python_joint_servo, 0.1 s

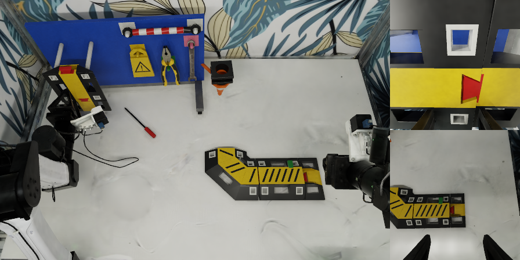R joints -4 53 57 -57 -1 -2, 248 -316 219, 58 -1 -82, -1 -100 0, 64. L joints 12 116 38 79 8 90, 482 381 146, 100 7 2, 2 0 -100, 47. Camera -10 -2 861, 48 2 -88, 1 -100 -2
right.servo_j([-0.064, 0.927, 0.991, -0.998, -0.021, -0.042])
right.gripper.move(0.064)
left.servo_j([0.205, 2.018, 0.671, 1.381, 0.135, 1.571])
left.gripper.move(0.047)

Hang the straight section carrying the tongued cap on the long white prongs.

right.gripper.move(0.063)
left.servo_j([0.197, 2.034, 0.721, 1.323, 0.120, 1.569])
left.gripper.move(0.036)
